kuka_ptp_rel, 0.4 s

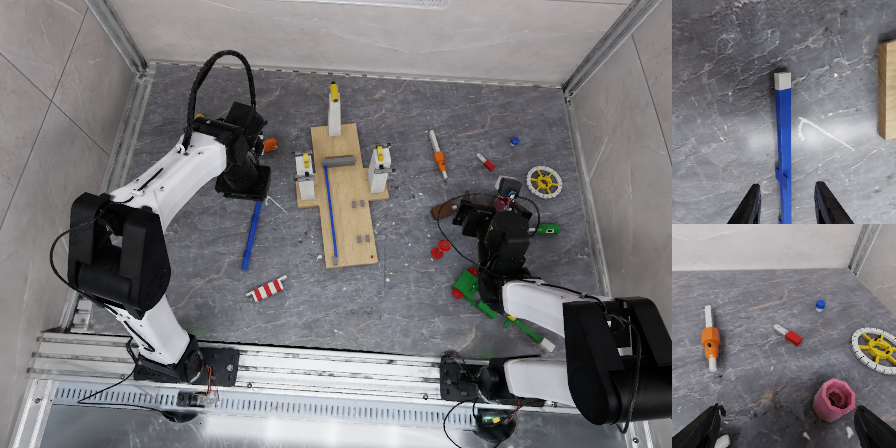R joints 8 88 18 46 17 4, 373 -304 76, 90 -17 -40, -16 -99 6, 94. L joints -14 109 81 -58 1 -10, 359 212 63, 5 -4 -100, -7 -100 4, 36. Camera 23 20 829, 34 1 -94, 6 -100 1

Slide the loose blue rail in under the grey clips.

L: PTP_REL {A1 -0.07, A2 0.06, A3 -0.04, A4 -0.17, A5 -0.13, A6 -0.54}
L: GRIP(35.0)
